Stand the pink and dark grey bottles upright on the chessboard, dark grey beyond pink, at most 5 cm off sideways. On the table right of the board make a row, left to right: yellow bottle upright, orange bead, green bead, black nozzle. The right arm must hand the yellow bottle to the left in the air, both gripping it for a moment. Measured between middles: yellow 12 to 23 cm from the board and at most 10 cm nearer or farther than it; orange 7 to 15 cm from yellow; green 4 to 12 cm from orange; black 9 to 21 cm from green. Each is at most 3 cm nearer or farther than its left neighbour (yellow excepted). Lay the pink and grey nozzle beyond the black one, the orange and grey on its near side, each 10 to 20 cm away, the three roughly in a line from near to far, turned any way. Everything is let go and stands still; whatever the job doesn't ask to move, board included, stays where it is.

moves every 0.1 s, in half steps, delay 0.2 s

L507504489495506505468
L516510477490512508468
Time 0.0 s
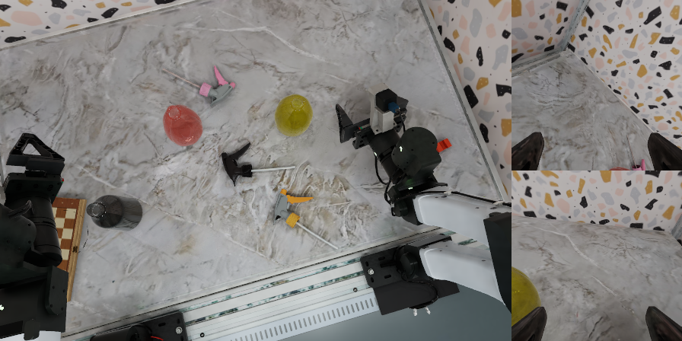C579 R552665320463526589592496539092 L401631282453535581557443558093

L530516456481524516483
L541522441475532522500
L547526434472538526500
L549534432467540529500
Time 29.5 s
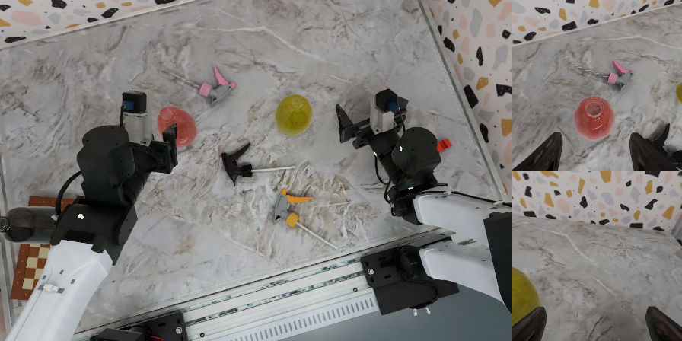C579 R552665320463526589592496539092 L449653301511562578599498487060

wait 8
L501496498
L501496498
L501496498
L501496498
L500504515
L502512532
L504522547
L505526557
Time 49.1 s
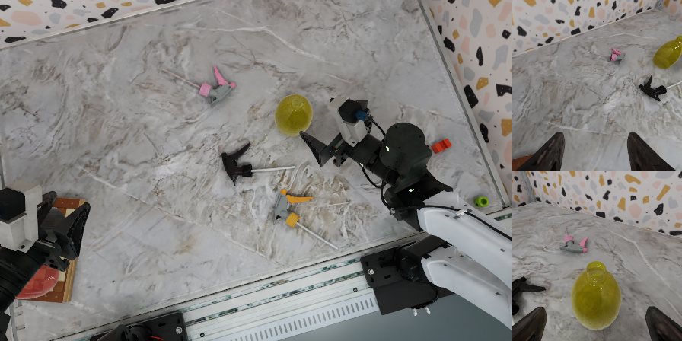C579 R529658308428531563566503575092 L422635264527554580595497470056

R496498499 L509470506508506500500
L509468506508506500500
L509470506508506500500
L509474506508506500500
L509482505506504500500
L509482505506504500500
L507482504504504499500
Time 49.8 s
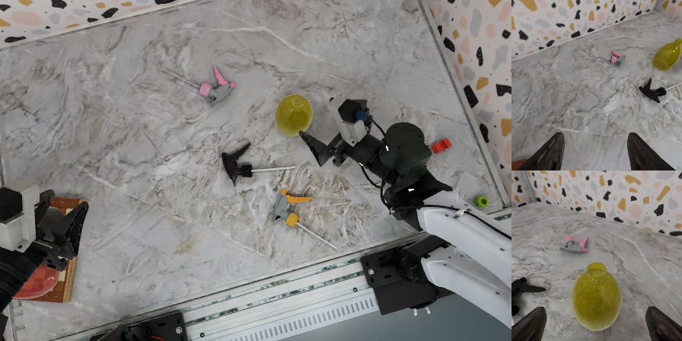C579 R529657308428530562566503575092 L422633264527553581595498469056

L507482504504504499500
L507482504504504499500
L507482504504504499500
L505482503504504499500
L507482504504504499500
L506486502
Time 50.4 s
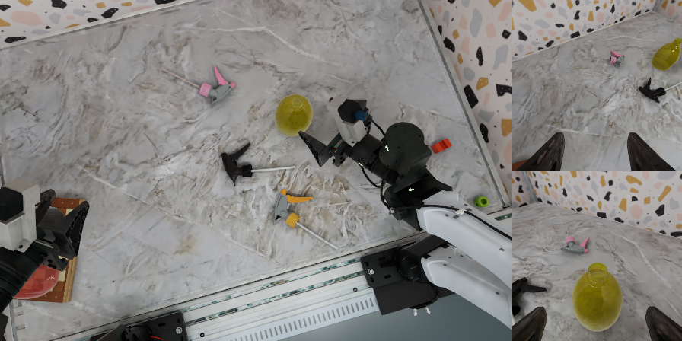C579 R528657308428530562566503575092 L422633264527553581595498469056

L506490502
L506490502
R489508511 L506490502
R475512522 L506490502
R458520540 L506490502
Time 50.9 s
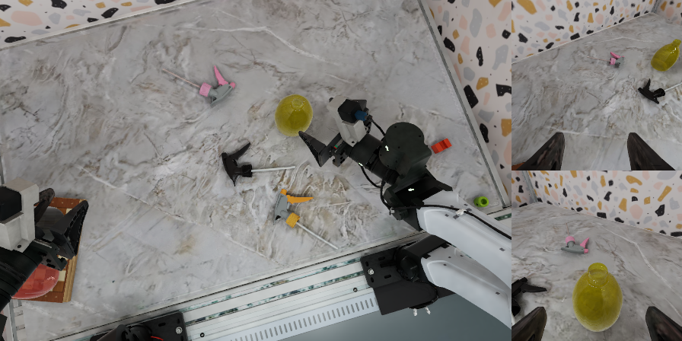C579 R528657308428530562566503575092 L422632264528552581595498469056

R455514552 L506490502
R467504547505506503500 L504490501
R476502541507508504500 L502492501
R482504535507508504500
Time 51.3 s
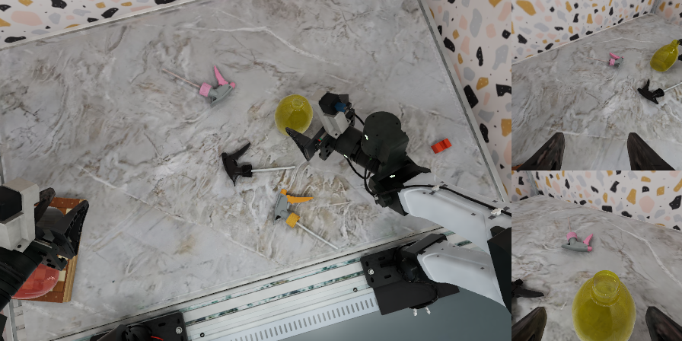C579 R521663313426534558563504577092 L422631265528552581595498468056

R486508529505508503500
R494514521503506503500
R500510516505506503500
R500512515505506503500
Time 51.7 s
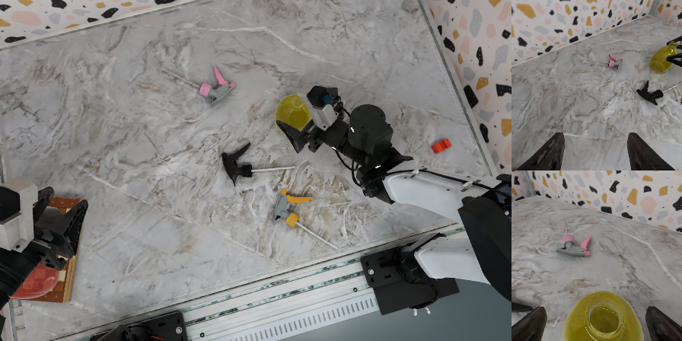C579 R517666317427533559564504577092 L423631265529551581594498467056

R501512513503506503500
R504504509503506503500
R504502509504506501500
R504506507504506501500
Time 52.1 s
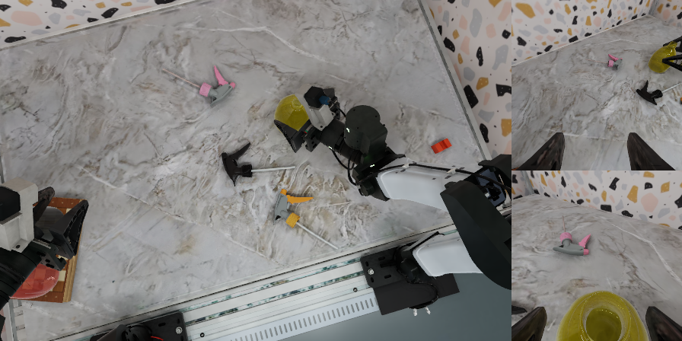C579 R516669318426533559564504577092 L423631265529551581594498467056

R506514508502506501500
R507516506
R507508506502506501500
R507502504502506501500
